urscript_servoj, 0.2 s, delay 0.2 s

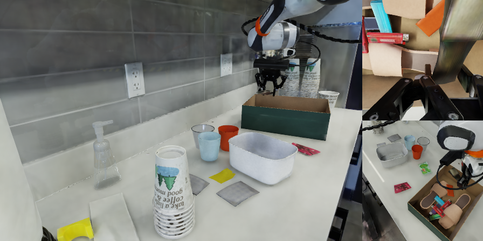R joints -13 45 -26 -80 17 129 28, 644 -425 142, 9 -15 -98, 93 36 3, 38. Camera 84 534 373, 75 -58 -32, -62 -79 -4
servoj([-0.2260, 0.7770, -0.4564, -1.3917, 0.3049, 2.2595, 0.4807])
rq_move(141)

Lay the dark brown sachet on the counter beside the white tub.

servoj([-0.1948, 0.7556, -0.4853, -1.4216, 0.2851, 2.2361, 0.4883])
rq_move(189)
